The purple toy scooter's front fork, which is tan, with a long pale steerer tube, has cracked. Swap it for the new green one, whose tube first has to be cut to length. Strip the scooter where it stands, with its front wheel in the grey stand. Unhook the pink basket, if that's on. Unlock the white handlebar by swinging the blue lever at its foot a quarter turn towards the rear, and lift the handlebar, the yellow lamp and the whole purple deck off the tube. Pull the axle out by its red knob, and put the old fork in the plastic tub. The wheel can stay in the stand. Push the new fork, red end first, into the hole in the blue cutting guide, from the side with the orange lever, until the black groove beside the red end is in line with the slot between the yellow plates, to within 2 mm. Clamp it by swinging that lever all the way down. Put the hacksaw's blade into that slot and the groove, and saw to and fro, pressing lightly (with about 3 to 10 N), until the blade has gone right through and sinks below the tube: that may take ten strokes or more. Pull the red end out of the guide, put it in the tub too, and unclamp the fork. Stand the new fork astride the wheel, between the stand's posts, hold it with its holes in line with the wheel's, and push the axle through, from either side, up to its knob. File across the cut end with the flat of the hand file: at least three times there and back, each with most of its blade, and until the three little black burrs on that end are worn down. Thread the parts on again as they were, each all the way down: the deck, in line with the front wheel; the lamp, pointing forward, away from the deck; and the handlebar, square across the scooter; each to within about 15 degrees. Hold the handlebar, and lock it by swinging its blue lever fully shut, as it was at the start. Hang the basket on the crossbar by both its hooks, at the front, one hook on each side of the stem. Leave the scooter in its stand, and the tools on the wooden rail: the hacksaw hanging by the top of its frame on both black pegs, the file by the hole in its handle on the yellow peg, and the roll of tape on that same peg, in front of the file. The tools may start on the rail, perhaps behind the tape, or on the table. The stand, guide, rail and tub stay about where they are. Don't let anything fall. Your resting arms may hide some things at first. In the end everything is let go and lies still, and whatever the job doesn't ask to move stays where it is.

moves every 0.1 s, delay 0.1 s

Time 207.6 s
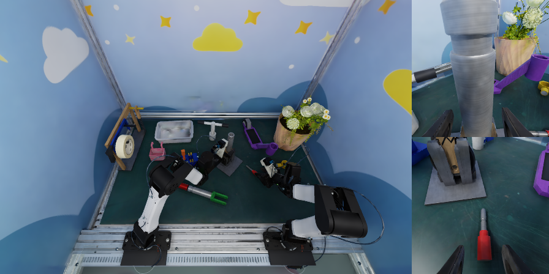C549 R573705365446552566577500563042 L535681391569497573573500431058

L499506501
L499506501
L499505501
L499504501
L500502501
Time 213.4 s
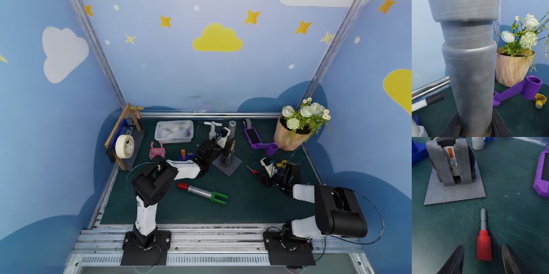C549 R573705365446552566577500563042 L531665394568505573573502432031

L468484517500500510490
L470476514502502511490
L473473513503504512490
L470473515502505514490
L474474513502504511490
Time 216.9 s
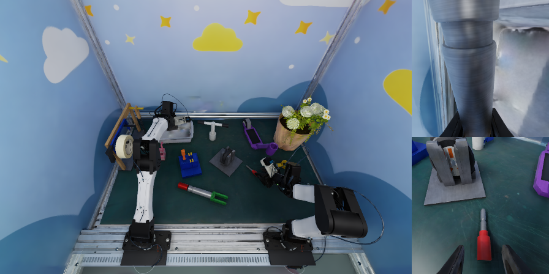C549 R573705365446552566577500563042 L452697447503576565516564425031

L496524501
L497521500
L497517500
L497512500
L498511500
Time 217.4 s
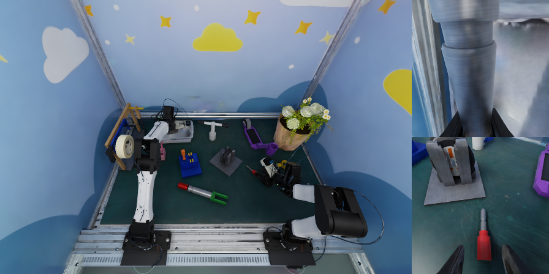C549 R573705365446552566577500563042 L451704447502575566515565425031

L497513499
L497516498
L497518497497499500490
L497515497497499500490
L497512497497499500490
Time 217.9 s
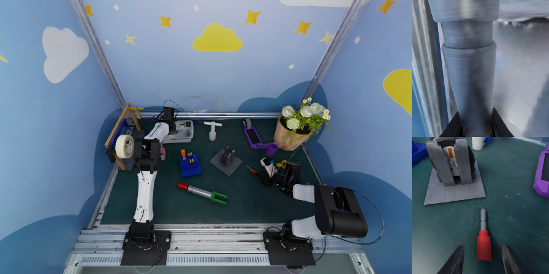C549 R573705365446552566577500563042 L451706448502575566515565426031

L497508497
L497507497
L498507497
L497507497
L498507497
L498505497
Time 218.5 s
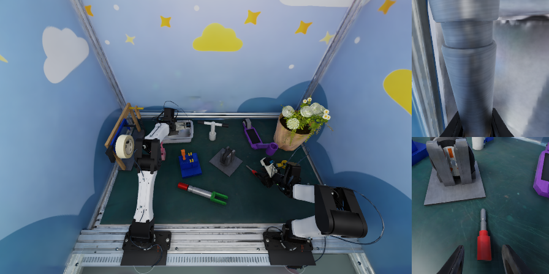C549 R573705365446552566577500563042 L451708448502575566515565425031

L498503497
L498501497
L499500498
hold
hold
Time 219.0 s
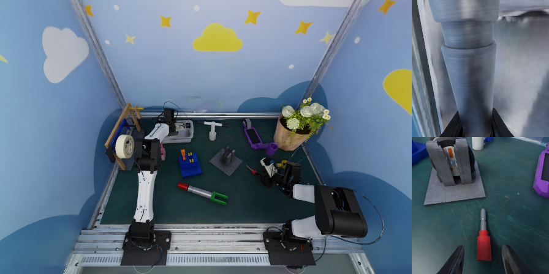C549 R573705365446552566577500563042 L450709447502576565515564424031

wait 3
L500498501
L500498501
L500498501
hold
L500498501500501500516
L500498501500501500516
L500498501501501500514
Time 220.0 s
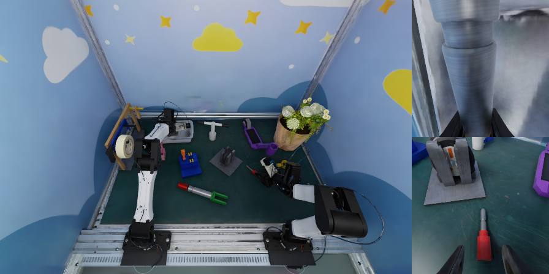C549 R573705365446552566577500563042 L450709447502577564515563424044

L501498501
hold
L501501498
L501501498
L501501498
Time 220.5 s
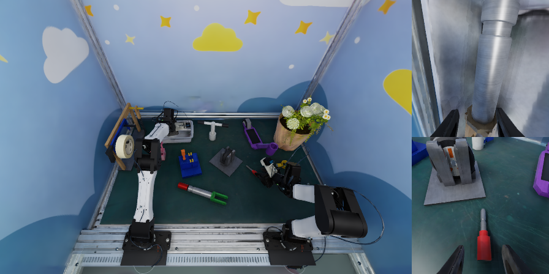C549 R573705365446552566577500563042 L450708447502576565515564425045

L501501498
L501502498
L501501498
L500501498
hold
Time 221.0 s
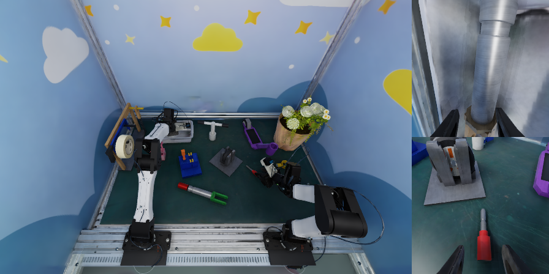C549 R573705365446552566577500563042 L451709447502576565515564424045

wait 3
L500498500
hold
hold
L500498500
L500498500
R488493504499496498500 L500488500
R475486508498491497500 L500478500
R465480512497488496500 L500469500
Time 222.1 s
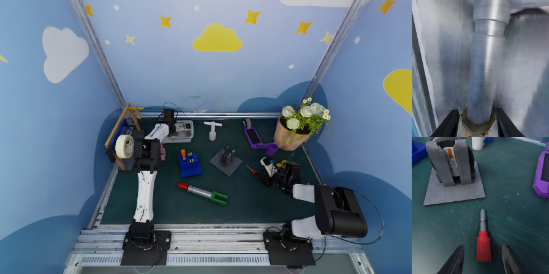C549 R569701368443552564574498567042 L450709446502577563514562423045

R473486507497491497500 L500467502
R474492503494491496500 L500462503
R473495501492491495500 L500462501
R465489504493488494500 L500462499
R474495502493490495500 L500470498
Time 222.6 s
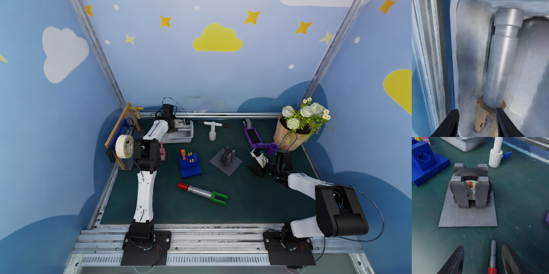C549 R556691374437554556563494577042 L450698447502576565515564425045

R475500501492491495505 L499471489
R473502500490490494505 L498471480498500501500
R465496503491487493500 L496469473
R474497501493490494500 L497475479
R476498500493490494500 L497481473497500501500
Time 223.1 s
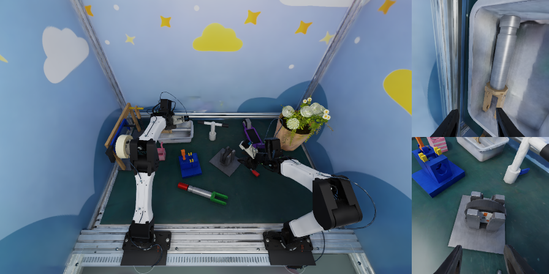C549 R544684378433558546552494585046 L450686441502575566514565425045

R475501499491490493500 L497488467496501502500
R468496503491487493500 L497492457494501502500
R474498501493489494500 L497490467496501502500
R475498499492489494500 L498484468498501502500
R473500497491488493500 L500485466498502502500
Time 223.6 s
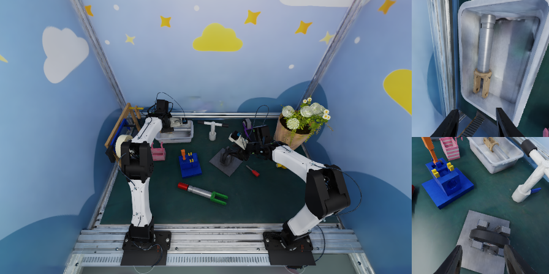C549 R533677383430563535541494591046 L449681427502578562512561422045

R467496501491486493500 L500489458496502503500
R473499498492488494500 L501490468496502503500
R475500496492488494500 L503490468496502503500
R474501495490488493500 L503493464495502503500
R468496498491486493500 L503497454493502504500
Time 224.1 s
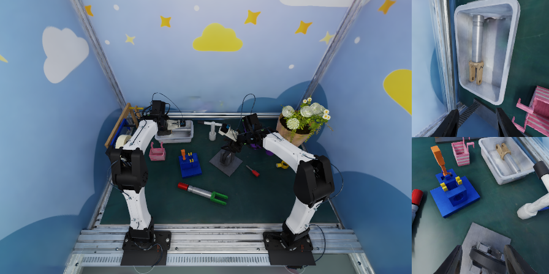C549 R521670388430567525527493596046 L448675413502580560510559420045

R474500495491488494500 L504496463494502504500
R487509489491491495500 L506494464494502504500
R498517485490495495500 L506496462494502505500
R501518486491496496500 L506500454491502505500
R499515490493497498500 L504500461492502505500
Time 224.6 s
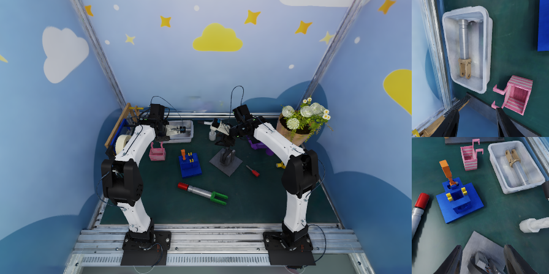C549 R516668388431570518521495598046 L450671400502582557506557418045

R498513492494497498500 L505499462492502505500
R498512493495497499500 L507502460491502506500
R498510494495498499500 L510505453490502507500
R498505495497498500500 L507505461491502506500
R498501496 L508506461491501506506
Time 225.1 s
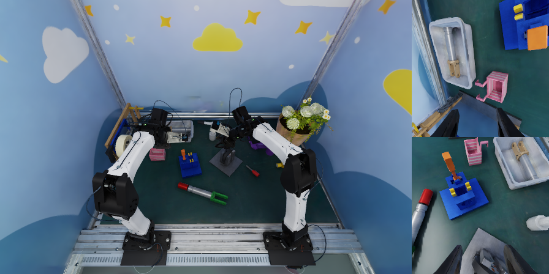C549 R516671387432572514519499598046 L455668385502585552499552415045

R498499498 L511509461490501507506
L514513456488501507500
L512511463490500506500
L513514466490500507500
L516517467489500508500
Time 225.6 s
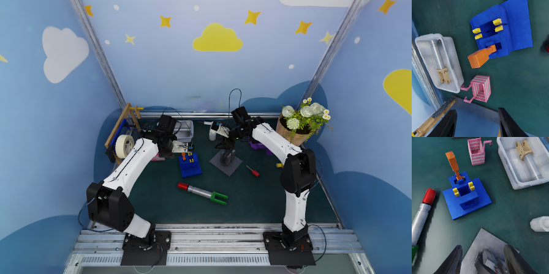C549 R516671386431572513518500598046 L463669371501589545492545411050

L521521465488501509500
L516518471489500508500
L515521474490499508506
L517524476489499509506
L522529475488500510500
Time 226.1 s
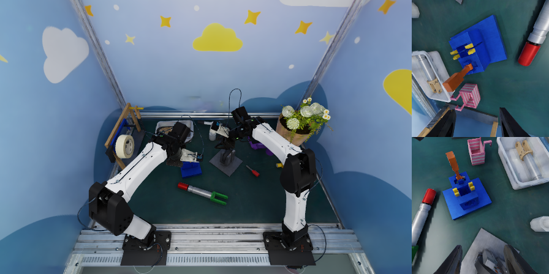C549 R516671386431572512518500598046 L472672362500592539485538409055

L518528479489500510500
L518528480489500510500
L519527479489500510500
L524530477489501511500
L519524481491501510500
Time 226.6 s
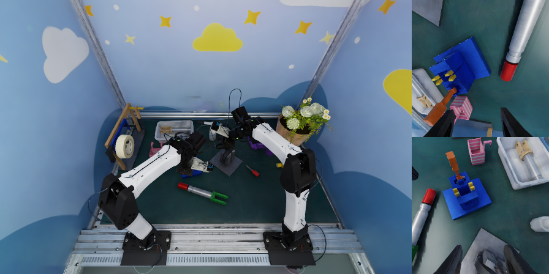C549 R516671386431572513518500598046 L486682352495596526476524406055

L519520481492500510500
L521517480492501509500
L525519477491502510500
L519518480492501509500
L518517477491501510500
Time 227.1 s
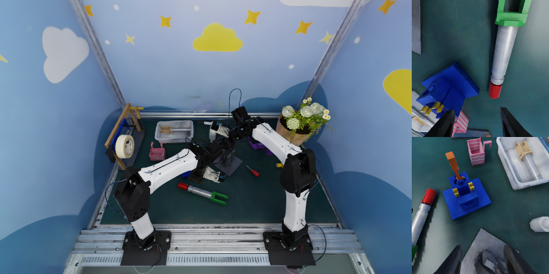C549 R516671386431571513518500598046 L496688345491598520470517406055

L517515476491501510500
L519515476491501509500
L516516475491501509500
L509514479492500509500
L504514486493500508500
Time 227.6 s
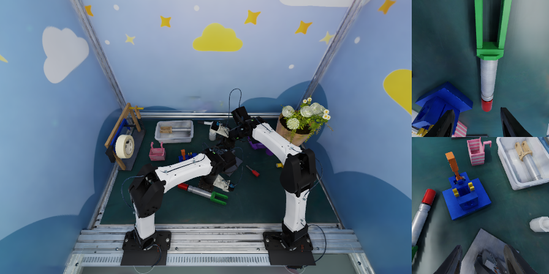C549 R516671386431571513518500598046 L504692338488598514466509406055

L500515490495500508500
L498516492495500507500
L498516493496500507500
L498518494496500507500
L498519493496500507500
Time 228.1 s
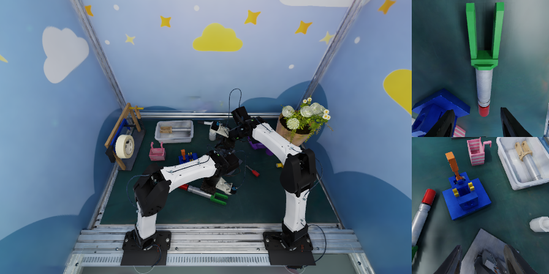C549 R516671386431571513518500598046 L506695337487598512466507406055

L498521493495500507500
L496519492496500507500
L495517493496500507500
L494514493496500508500
L494512493496500507500
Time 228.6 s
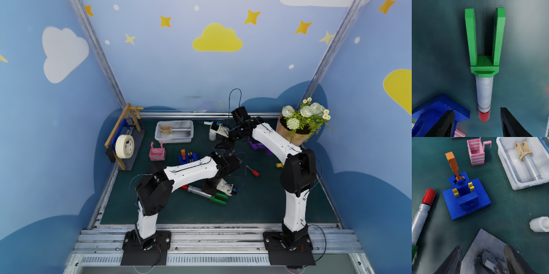C549 R516671386431571513518500598046 L506697337487598511466506406055

L494512493496500507500
L494511494496500507500
L494510494497500507500
L495505495498500505500
L496500497
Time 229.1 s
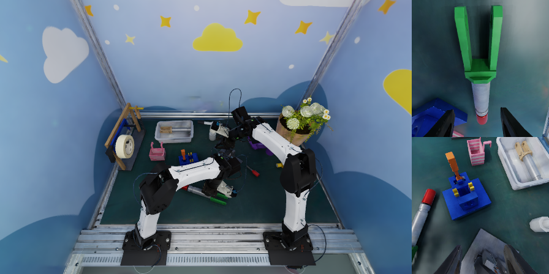C549 R516671386431571513518500598046 L506701335482598508465501406055

L497498500
L498498501
L499498502
L500498502
L500498502
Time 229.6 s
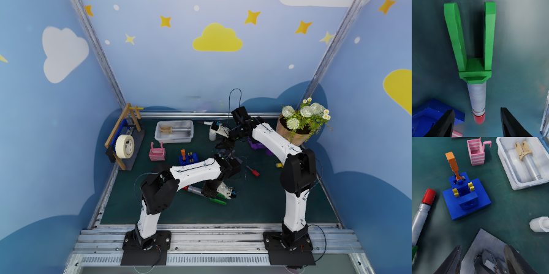C549 R516671386431571513518500598046 L505701335481598508465500406055

L501498501
L501498501
L501498501
L501498501
L501498501
L501498501
L501498501
L499508502
L497517502
L496524503
L495527503
L497524505
L498519505
L497518504
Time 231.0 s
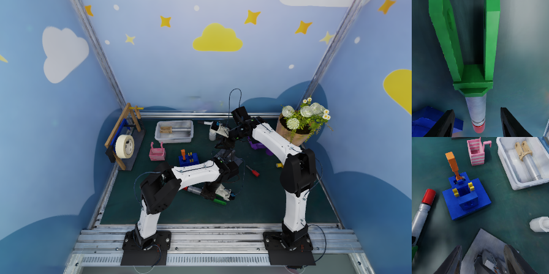C549 R516671386431571513518500598046 L504707335481598508466501406055

L497518503
L495519503
L495519502
L494520502
L494521502499501503500
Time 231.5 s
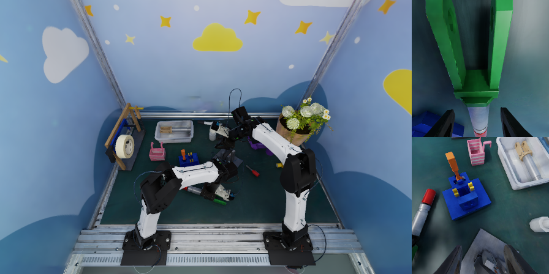C549 R516671386431571513518500598046 L504709335483598509466502406055

L494519502499501503500
L495516502499501503500
L494513501
L494512500
L494512500
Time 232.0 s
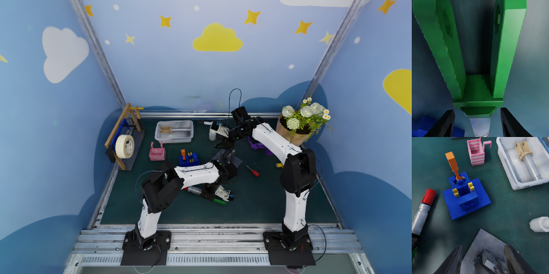C549 R516671386431571513518500598046 L504711336482598509465503406055

L494512500
L495510500
L497506500
hold
hold
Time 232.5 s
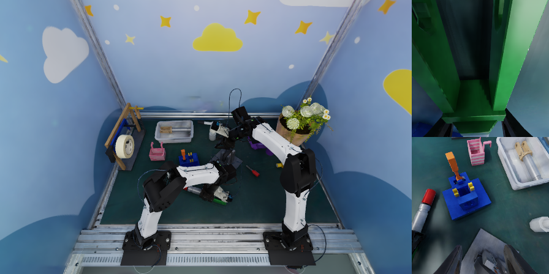C549 R516671386431571513518500598046 L502714336480598508465501406055

hold
L500499500500499500460
L500499500499499500460
L500499500500499500462
L500499500500500500470
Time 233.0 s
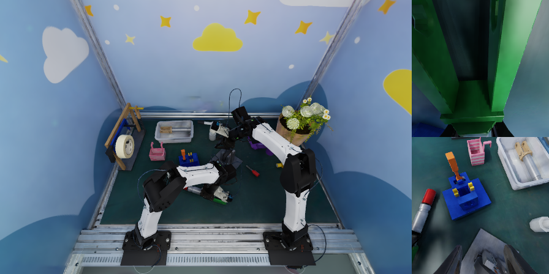C549 R516671386431571513518500598046 L502714336480598508465501407031

L500499500500500500470
L500499500500500500470
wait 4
L500485500
L500470500
L491461491501493497490
L484455482502486494490
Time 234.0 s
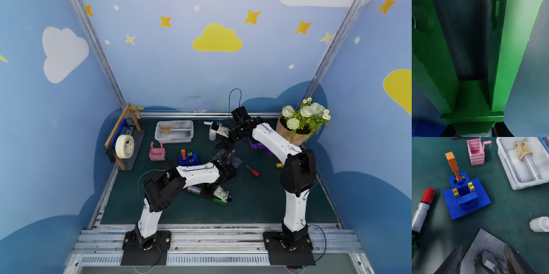C549 R516671386431571513518500598046 L502710336480598508467501406031

L475458476503480492490
L471464474503476491490
L471474477503474491490
L473480481503472491490
L476482484503472490490
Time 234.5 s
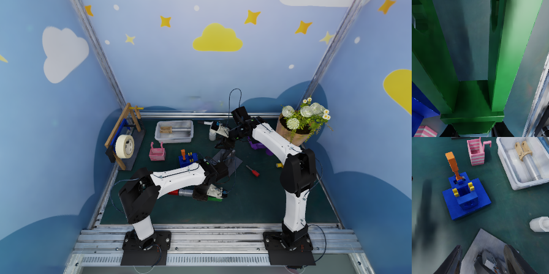C549 R516671386431571513518500598046 L491699328487599508494507400031

L478482486504472489490
L479483487504472488490
L480484488503472488490
L481485489503472488490
L481486490503473489490
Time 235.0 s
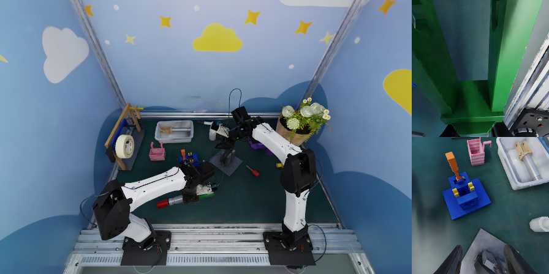C549 R516671386431571513518500598046 L482694325495599510526511404031

L481488491503473489490
L481488491503473489490
L482489493503473488490
L483489493503473488490
L483490495503473488490
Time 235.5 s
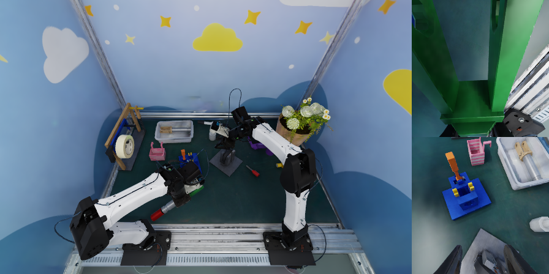C549 R516671386431571513518500598046 L472689322504599514560509420031

L484491496503474487490
L484492497503474487490
L485492498503475487490
L486493499503475487490
L487493500504475487490
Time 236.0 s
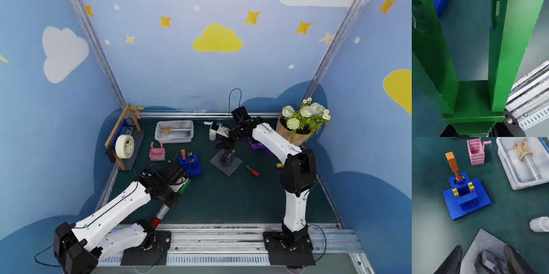C549 R516671386431571513518500598046 L464687322509598519582503442031

L487494501504475486490
L486495500503476486490
L486496501502476486490
L487497501502478486490
L488497502502478486490
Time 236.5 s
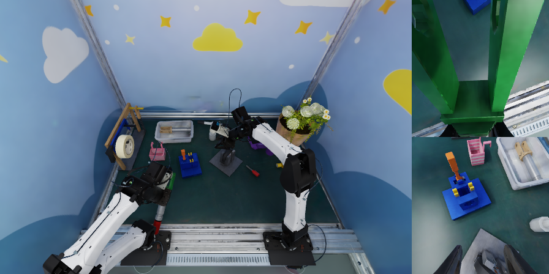C549 R516671386431571513518500598046 L455685323514595528596493474031

L490496506504479486490
L492495509506479485490
L492495511507480485490
L492495514508480484490
L493494517509480484490
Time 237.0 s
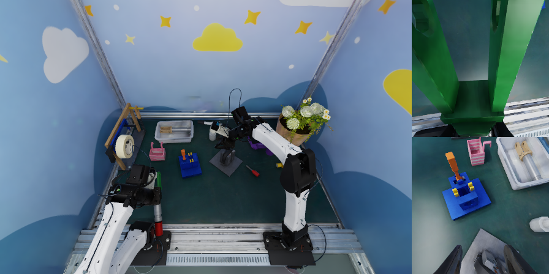C549 R516671386431571513518500598046 L447686323516593533598480507031

L494494520511481484490
L494493523512481485490
L493493525513481485490
L492493527513481485490
L491493529514481485490
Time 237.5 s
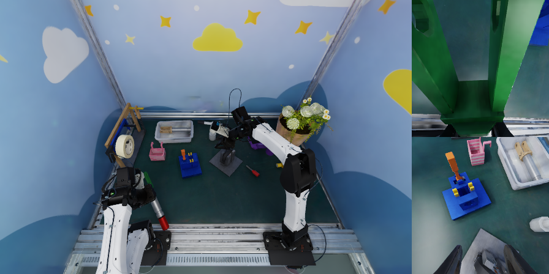C549 R516671386431571513518500598046 L440688327519589542585464539031

L491493530515481485490
L490494532515481485490
L489494534515481485490
L488494536515480485490
L488493538515480486490
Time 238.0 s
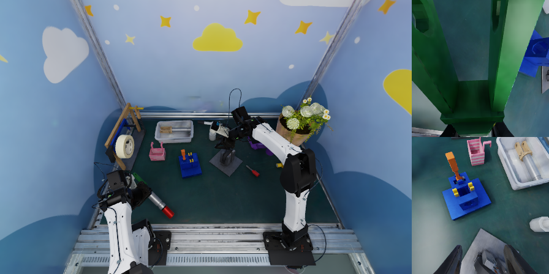C549 R516671386431571513518500598046 L435691332519584551566451557031

L487493539516480486490
L486493541517479486490
L484493542518478486490
L484492544518478486490
L483491547519479486490
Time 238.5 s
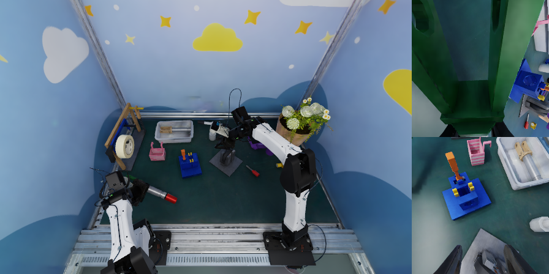C549 R516671386431571513518500598046 L429697341516578561534438571031

L482490549520479486490
L483491552521479487490
L483490554522479487490
L484489555523480489490
L484485554523482492490
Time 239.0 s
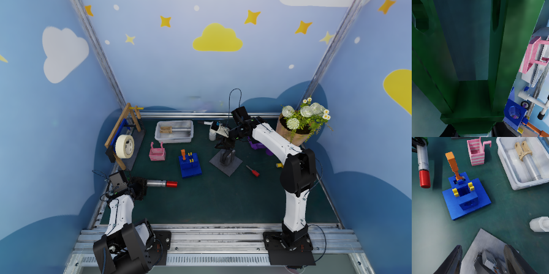C549 R516671386431571513518500598046 L425706352513572568500431573031

L485481551522485495490
L486476545521488498490
L492474539520492500490
L498474533518495502490
L502476529516497502490
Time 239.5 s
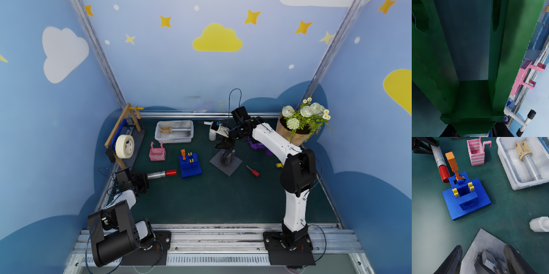C549 R516671386431571513518500598046 L423708360508566574488427567031

L503478525514497502490
L502479524514497502490
L502479522513497502490
L502480522513498502490
L501478521513498502490
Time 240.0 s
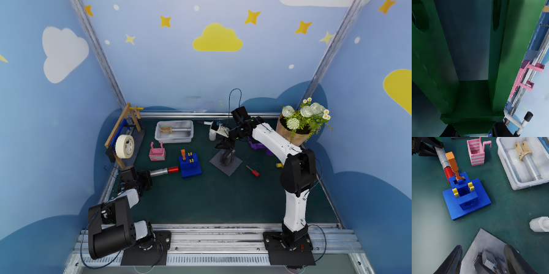C549 R516671386431571513518500598046 L426709364506565576485426565031

L499478520513499502490
L499477518513499502490
L498477517513500502490
L499477516513501503490
L499478515512501503490
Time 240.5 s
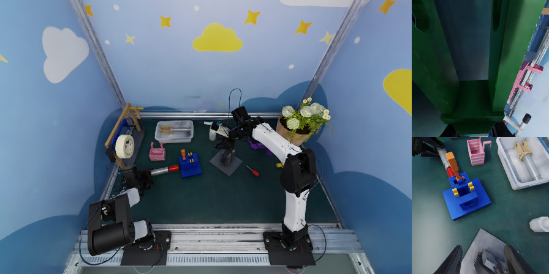C549 R516671386431571513518500598046 L426709365505564577484425564031

L500478515512501502490
L500479514511501502490
L499481512510501502490
L499484510508501502490
L499487507506501501490
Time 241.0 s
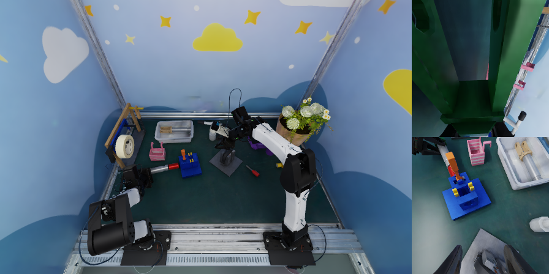C549 R516671386431571513518500598046 L425705367504559581485420559031

L500491505505501501490
L501494503
L501497501
hold
hold
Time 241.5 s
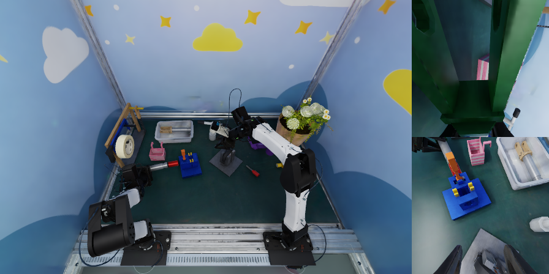C549 R516671386431571513518500598046 L425703368504555583486418555031

L501502499
L500502499
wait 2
L502501500
L504500500
L507499501
L506499501
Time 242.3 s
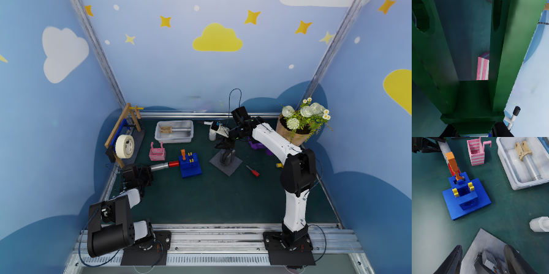C549 R516671386431571513518500598046 L428703369507555583487418556031

L505499501
L503501501
L503501501499497501490
L505501501
L506501502
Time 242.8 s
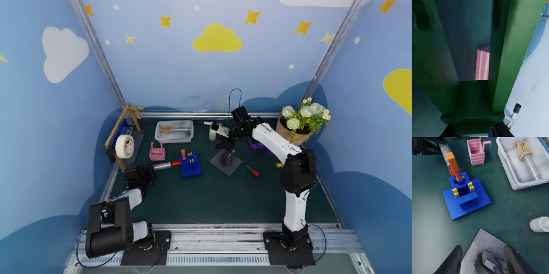C549 R516671386431571513518500598046 L430702369506556583487418556031

L507500502
L506500502
L506500502
L504500502
hold
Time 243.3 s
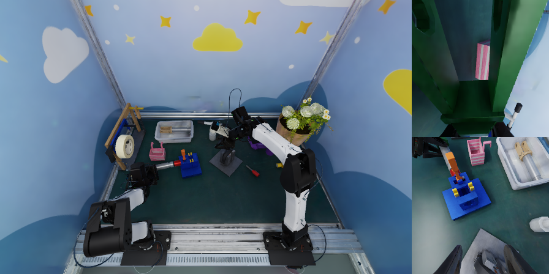C549 R516671386431571513518500598046 L434703370506556583487418556030

hold
hold
hold
hold
L498501501
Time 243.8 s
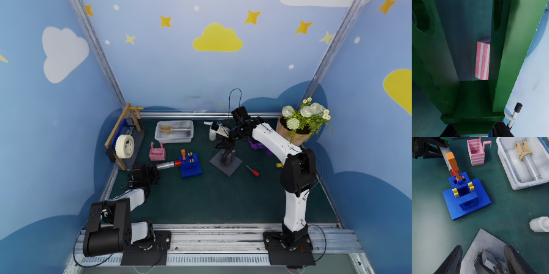C549 R516671386431571513518500598046 L434702370505556583487418556030

L498501500
L498501500
L498501500
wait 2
L504501501500500500508
L510500503
L514500504
L515500505
